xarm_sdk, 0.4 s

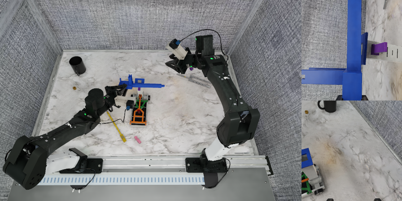R 418 -120 291, 46 72 -51, 87 -46 14, 40. L 324 92 206, 78 -59 -21, -31 -8 -95, 17. Camera -144 -15 923, 48 -2 -87, -1 -100 2
right.set_servo_cartesian([417.7, -119.6, 290.8, 164.8, -57.8, 75.0])
right.set_gripper_position(369)
left.set_servo_cartesian([323.6, 91.5, 206.1, -102.3, -14.1, -124.4])
left.set_gripper_position(157)

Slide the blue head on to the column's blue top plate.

right.set_servo_cartesian([331.6, -72.5, 285.8, 184.5, -47.6, 68.2])
right.set_gripper_position(333)
left.set_servo_cartesian([341.1, 40.2, 242.4, -92.5, 0.6, -138.8])
left.set_gripper_position(0)
